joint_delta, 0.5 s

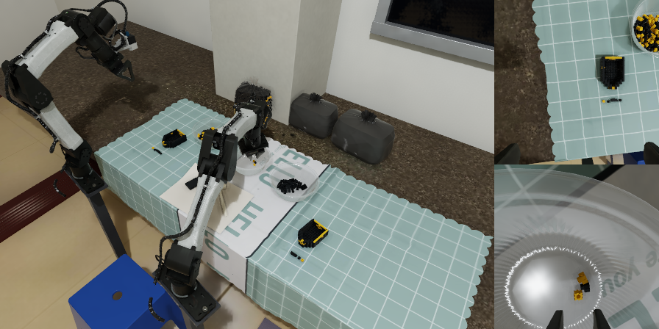R joints 24 148 137 -67 -3 -40, 498 -83 47, 18 13 -97, 89 -45 11, 22. L joints 14 77 98 -84 7 11, 274 356 310, 46 -1 -89, 2 -100 2, 94. Camera -197 -759 921, 51 52 -69, 71 -70 0

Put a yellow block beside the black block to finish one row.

R501512486517525519501
